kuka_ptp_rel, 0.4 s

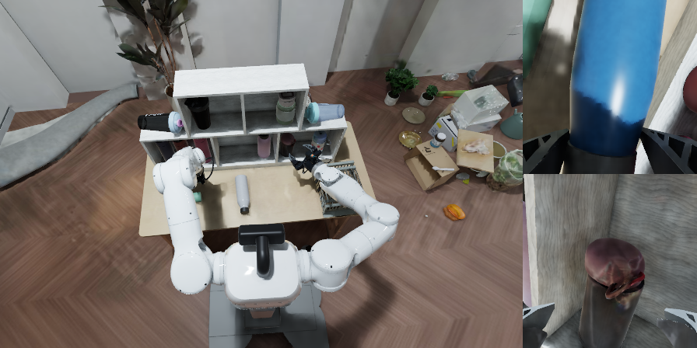R joints -27 -34 -2 -81 69 -12 0, 618 -199 168, 83 48 -28, 53 -83 15, 78. L joints -28 -79 91 -77 76 -12 20, 538 297 101, 27 8 -96, 84 48 27, 46. Camera -185 7 1361, 50 -2 -87, -3 -100 0

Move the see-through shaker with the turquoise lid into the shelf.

R: PTP_REL {A1 16.02, A2 10.72, A3 -0.32, A4 -6.53, A5 -11.83, A6 18.88, A7 21.01}
R: GRIP(78.8)
L: PTP_REL {A1 -6.41, A2 5.10, A3 -8.80, A4 -17.19, A5 -17.36, A6 6.27, A7 -27.35}
L: GRIP(0.8)
